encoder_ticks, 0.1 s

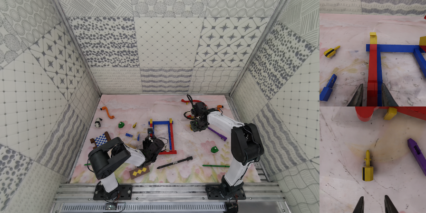R joints 18 104 73 -45 2 5, 364 -197 56, 22 3 -97, 21 -98 2, 31. L joints -53 99 29 31 -50 -31, 308 109 55, 91 5 -42, 6 -100 0, 28. Camera -118 57 881, 64 -1 -77, 0 -100 0
2251,3226,2876,1532,2075,2106,31,1441,3172,2383,2397,1483,1693,28

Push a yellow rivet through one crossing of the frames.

2259,3217,2871,1573,2066,2135,31,1441,3172,2383,2397,1483,1693,28
